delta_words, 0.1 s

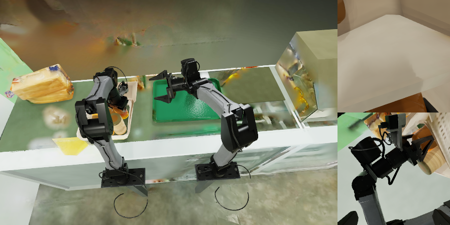R -77 642 502, -97 25 2, 20 81 -55, 89. L -282 814 502, 0 100 0, 96 0 -29, 53. Camera 897, -2 86 50, 100 2 0

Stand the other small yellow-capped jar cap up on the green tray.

R right 0 open 1 L up 31 near 1 tipaway 1 close 11
